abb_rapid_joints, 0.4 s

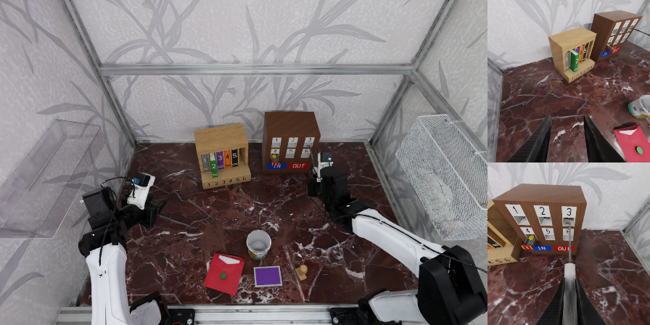R joints 23 79 48 2 21 9, 406 -198 189, 89 -1 -45, 1 -100 3, 15. L joints 25 55 48 -35 42 30, 288 316 231, 78 -37 -50, -42 -91 1, 44. Camera -119 59 889, 64 0 -77, -1 -100 0
T_ROB_R: MoveAbsJ [23.1,79.5,48.2,2.2,20.6,9.0], vmax, fine, tool0;
T_ROB_R: g_MoveTo 15.5;
T_ROB_L: MoveAbsJ [25.3,54.8,47.7,-34.8,41.9,30.0], vmax, fine, tool0;
T_ROB_L: g_MoveTo 44.3;

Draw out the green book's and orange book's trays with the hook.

T_ROB_R: MoveAbsJ [23.1,80.3,48.9,2.3,21.0,8.2], vmax, fine, tool0;
T_ROB_R: g_MoveTo 0.0;
T_ROB_L: g_MoveTo 44.7;
